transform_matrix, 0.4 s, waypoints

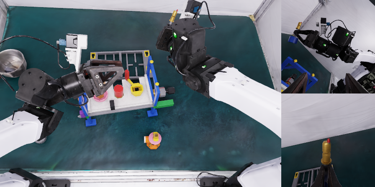R 449 -99 246, 94 10 -31, -2 -94 -35, 7. L 276 52 281, 33 -93 17, -72 -13 68, 61. Camera -14 21 724, 44 -5 -90, -2 -100 5
right matrix: 0.329 -0.018 0.944 0.449 -0.334 -0.938 0.098 -0.099 0.883 -0.347 -0.315 0.246; gripper: 0.007
left matrix: 0.610 -0.720 0.331 0.276 0.351 -0.128 -0.927 0.052 0.710 0.682 0.175 0.281; gripper: 0.061

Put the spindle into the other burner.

right matrix: 0.348 0.204 0.915 0.355 -0.678 -0.619 0.396 -0.037 0.647 -0.758 -0.077 0.299; gripper: 0.000
left matrix: 0.607 -0.721 0.335 0.277 0.356 -0.130 -0.925 0.053 0.710 0.681 0.178 0.281; gripper: 0.062
